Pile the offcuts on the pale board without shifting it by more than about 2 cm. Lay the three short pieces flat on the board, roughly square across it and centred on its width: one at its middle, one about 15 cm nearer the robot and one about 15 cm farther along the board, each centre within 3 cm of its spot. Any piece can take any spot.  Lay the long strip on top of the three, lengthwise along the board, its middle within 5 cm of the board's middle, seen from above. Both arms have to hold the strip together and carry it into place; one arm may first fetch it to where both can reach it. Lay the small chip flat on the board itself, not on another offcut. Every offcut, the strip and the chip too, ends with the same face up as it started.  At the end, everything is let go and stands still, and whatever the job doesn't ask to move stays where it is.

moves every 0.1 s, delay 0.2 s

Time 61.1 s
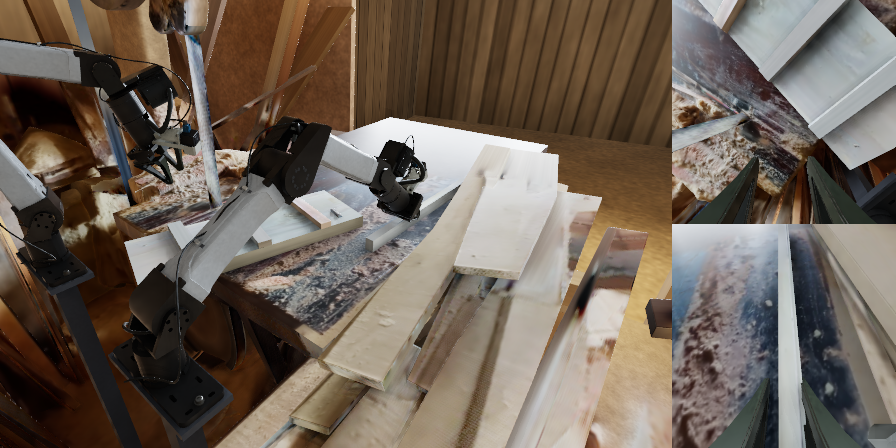C529 R551619475551568554573499432021 L409585459530594519483525405050

R500500500500499500480
R499500500500499500480
R493496504500497500490 L503500500
R486493507500494500490 L507500500499498499500
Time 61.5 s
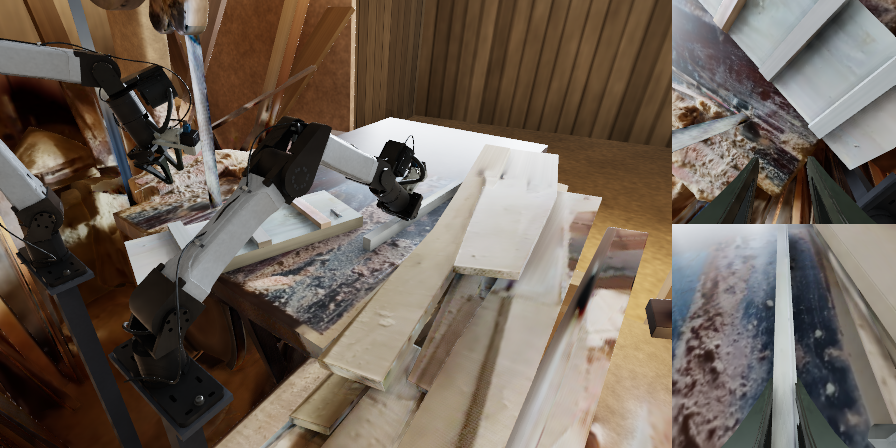C529 R551619475550568554573500432021 L409585459530594519483525405050

R477483502499495499490 L521499502497493497500
R467474498499496498490 L535496503495488494500
R470474499499496499490 L530495503497490494500
R471472492499498497490 L529495502496488494500
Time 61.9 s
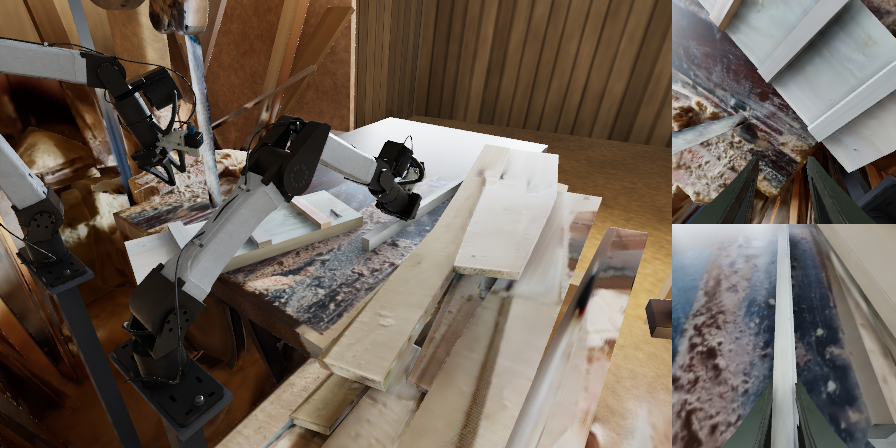C529 R547618474549568554575499434021 L414586459530594517487522403050

R472471482499500496490 L532494501495487493500
R472467474499501495490 L538494503495486493500
R472467473499502494490 L537495502494485493500
R473467472499502493490 L537495502494485493500
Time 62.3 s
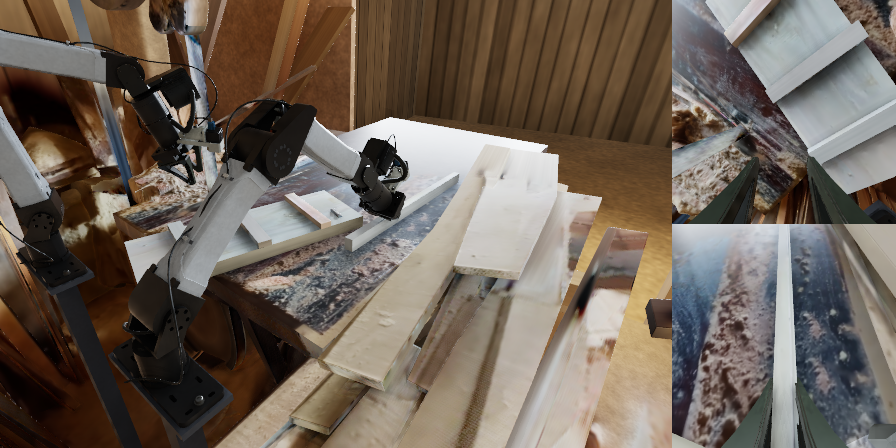C529 R537616469547570554577498436021 L423586460532593516498518402050

R473467471499503493490 L537494502494485493500
R484468481501503493490 L526495501496488494500
R485469481501503493490 L526495501496488494500
R481471477501503492490 L528495501496488494500
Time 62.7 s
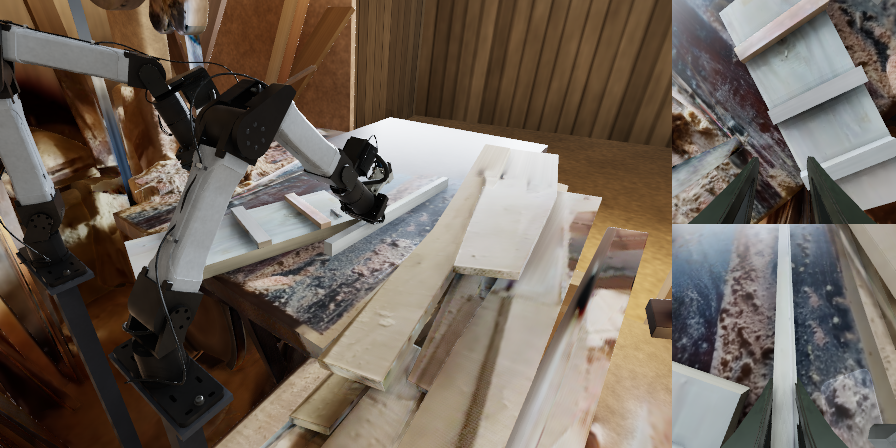C529 R526614460548572551576495436021 L434586461534593516512512401050

R474471471501503493490 L535495502495487493500
R484470482502503493490 L525497501497490495500
R484470482502503493490 L525496501497490495500
R481473478502504493490 L528495501496489494500
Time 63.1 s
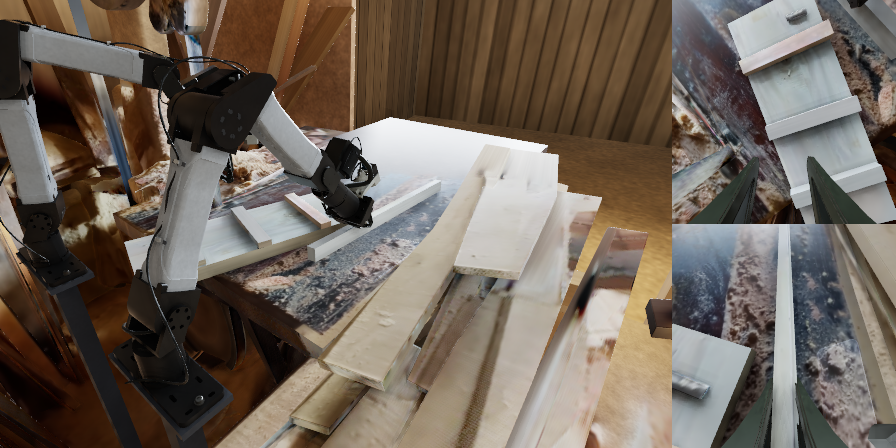C529 R518612452549571550576492436021 L442586461537592515523507403050

R474475471501504493490 L534495503496487493500
R484476481502504494490 L524497502497490495500
R485476481503505494490 L524497501497490495500
R482478476502505494490 L528496502497489495500
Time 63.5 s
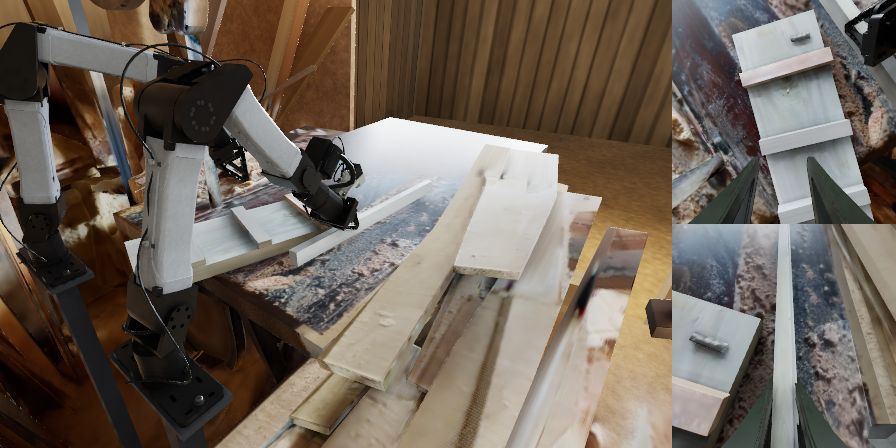C529 R510610445551571548576489436021 L450586461539591515532502405050

R475480470501505494490 L534496502496487494500
R484479480502505494490 L524498502497490495500
R485480479503505494490 L524498502497489495500
R482483474502506494490 L527497502497488494500
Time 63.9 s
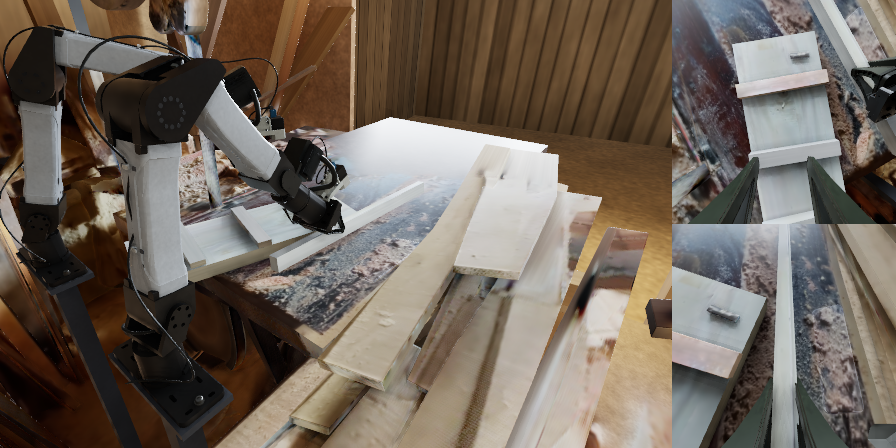C529 R502608438553570547575486436021 L458586461542590515541496409050

R475484468501505494490 L533497502497487494500
R485484478502505494490 L523499502498490496500
R485485477502505495490 L524499502498489496500
R481488473501506495490 L527498502498488495500
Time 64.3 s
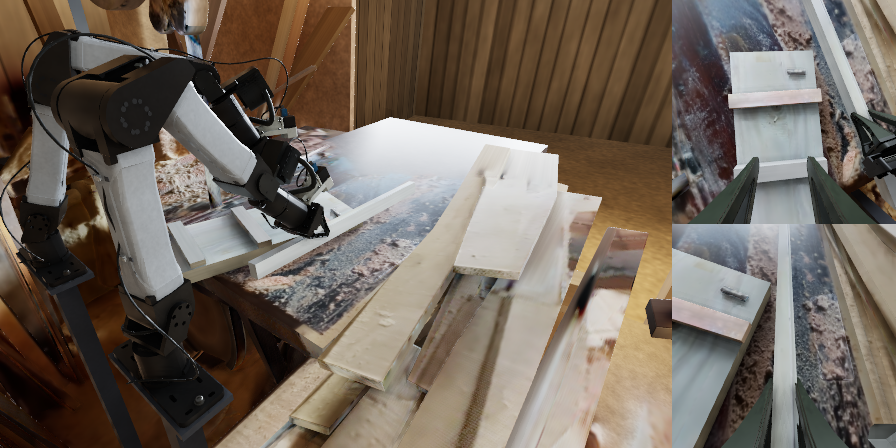C529 R493606430555569547575484436021 L466586460544588515549490413050

R474489468500505495490 L533499501497486494500
R485488477502506495490 L523501501498489496500
R485488478502506494490 L525502499498487495500
R480489476501506494490 L531502496498486494500
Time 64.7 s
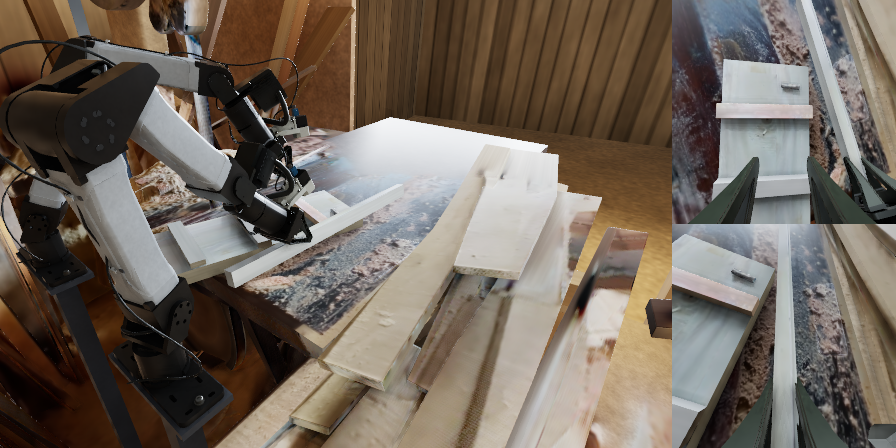C529 R485605423556569546575482436021 L475587460547587515556484419050

R473490473500505494490 L538503492498484493500
R474486483501505493490 L537511488498484494500
R477484491501505493490 L534514487499485495500
R481484496502506493490 L529515489500486495500
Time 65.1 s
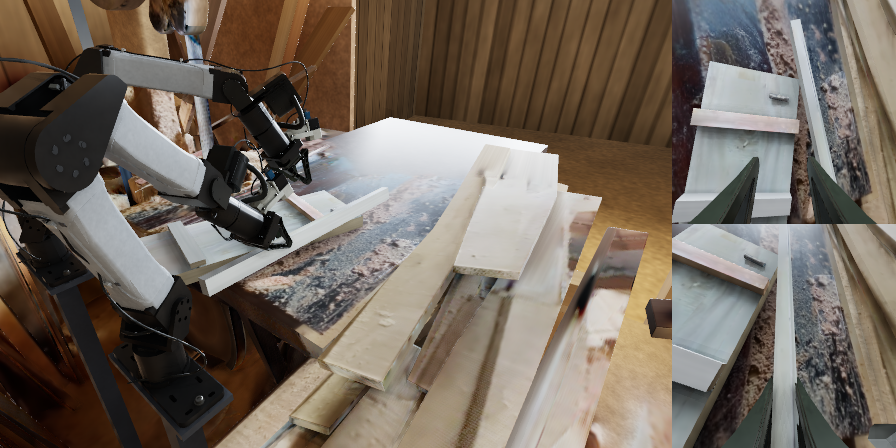C529 R474605416556569545576478439021 L485588456550585517564477426050

R488481499504507494490 L524511493501487496500
R497478504506507494490 L518511501502490497500
R503478506507506495490 L514510507502493498500
R505479506506506495490 L511511509502495498500
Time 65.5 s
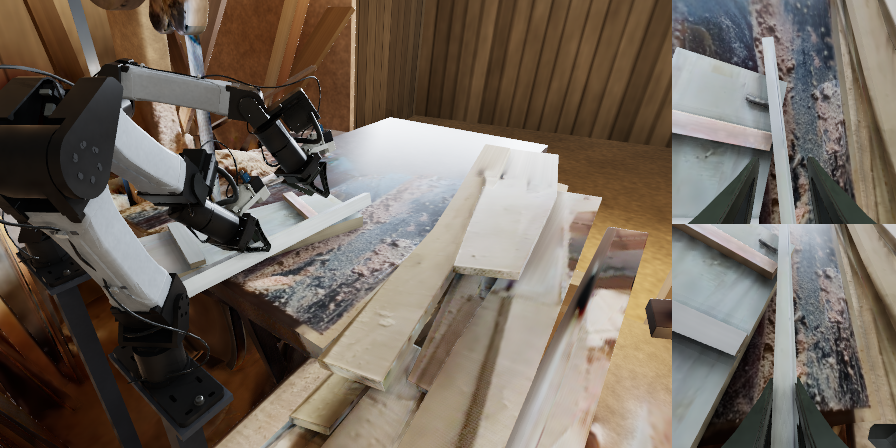C529 R466605414557570543576474441021 L494594451551584520570474433050

R505481505505505495490 L509510509503496499500
R505482505505505495490 L508508508503496499500
R506483505504504495490 L508507508503497499500
R506483505504504495490 L508507508503497499500
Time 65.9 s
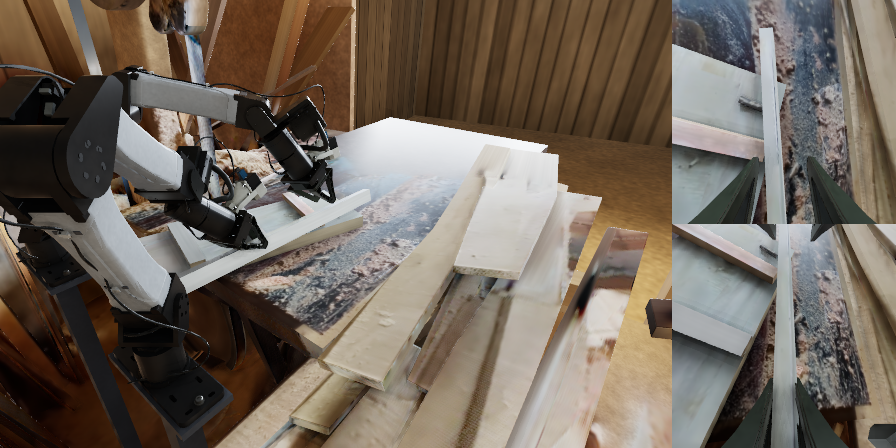C529 R465604415558569543575475439021 L496597452551584521571474435050

R506483505504504495490 L508507507503497499500
R505484504504504495490 L508506507503497499500
R506484504503504495490 L506504507503497499500
R506484504504504495490 L504502507503498499500
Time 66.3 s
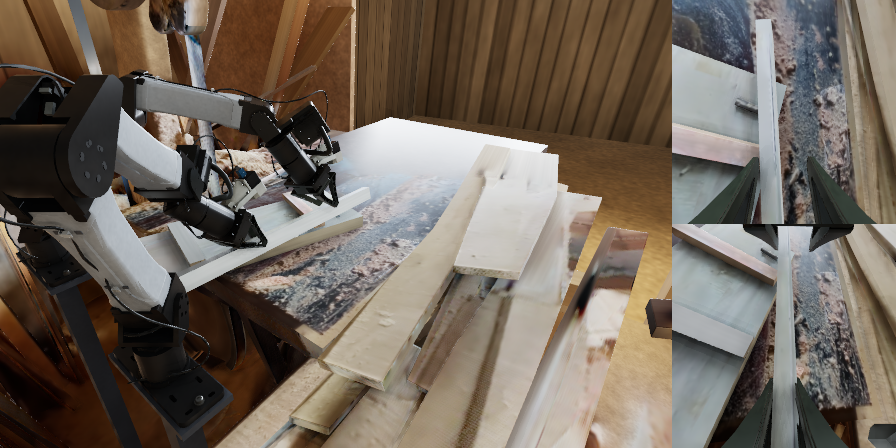C529 R465604415558569543575475439021 L497600452551584522571474435050

R506484505504504495490 L503501506503498499500
R506484505504504495490 L503501506503498499500
R506484505504503496490 L502502506502498499500
R506485504505503496490 L502502506502498500500
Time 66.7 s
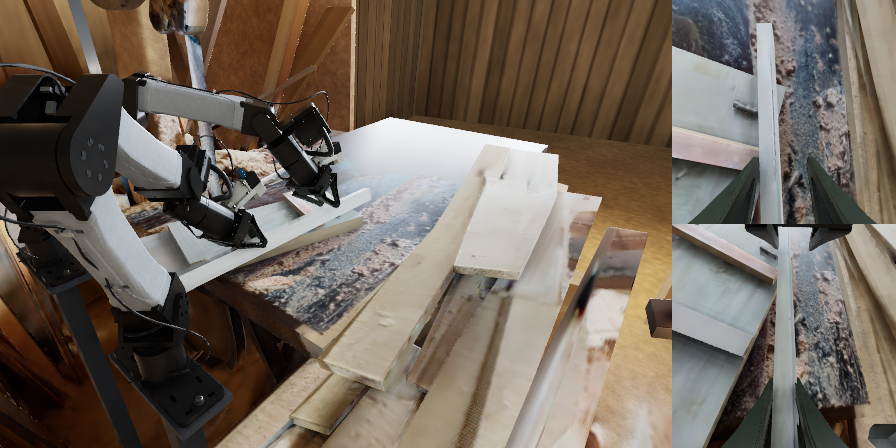C529 R465603415559569542575474439021 L498600452551583522571473435050

R505487504505503496490 L500503504502498500500
R504489503504502497490 L500505503
R503493501503502499490 L498507502
R500504497 L497506501
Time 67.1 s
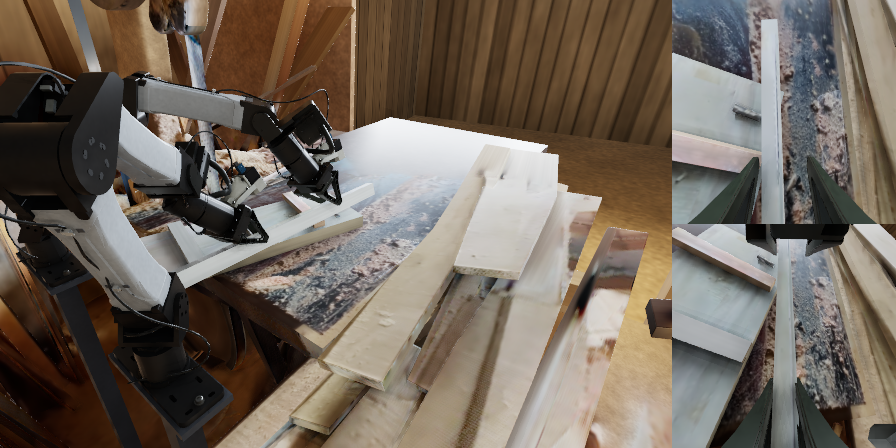C529 R466599417563564544572474436021 L499599453553581524571473435050

R498508497497499502490 L498505500
R498508497497498502490 L498504499
R498508497497498502490 L498503499
R497508497497498502490
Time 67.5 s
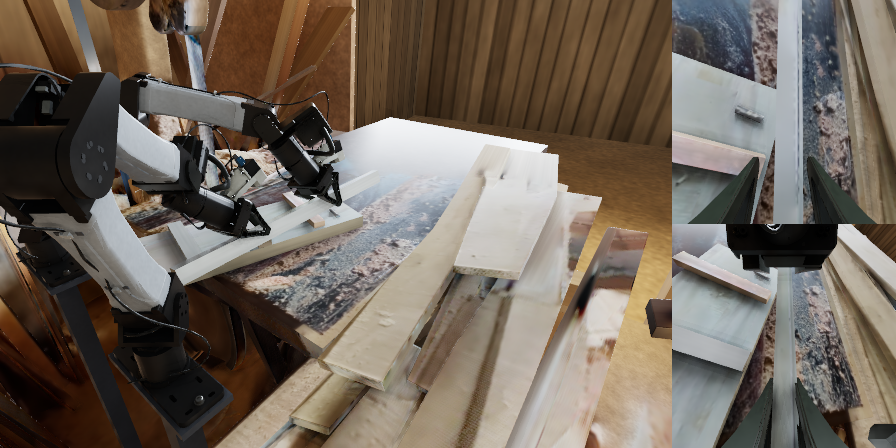C529 R467598417564563544571474434021 L499600454552582525572474436050

R497508497497498501490
R498507497497499501490 L501498499
R499506496 L501498499
R500506496 L500498500
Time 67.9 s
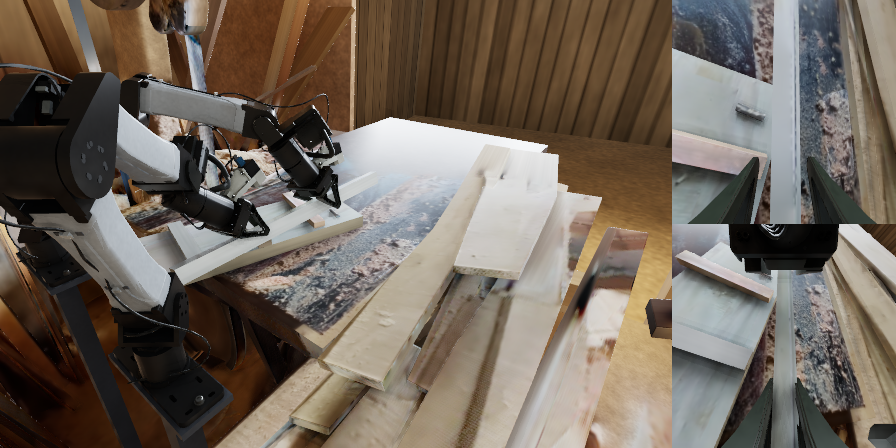C529 R466598418562564545572475435021 L498601454551582525572475436050

R500504498 L500498500
R500504498 L500498500
R500502499 L500498499
L500498499
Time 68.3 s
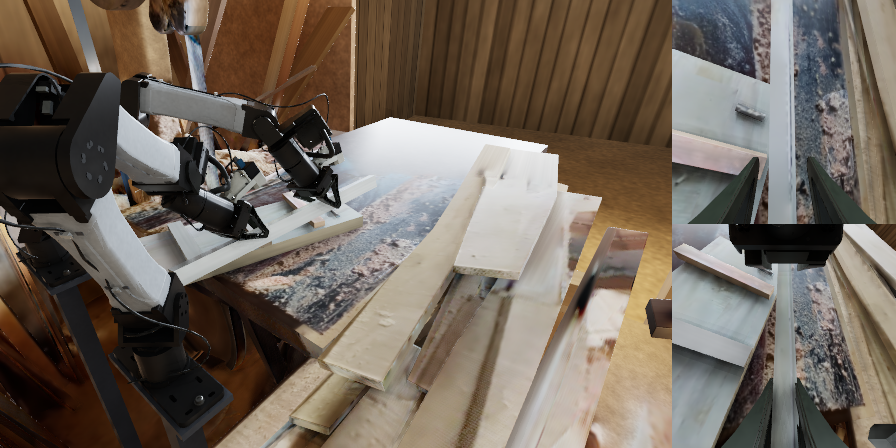C529 R466599417562565544572474436021 L499601454551582525572474436050

hold
hold
L500499500500500500460
L499499501499499500460
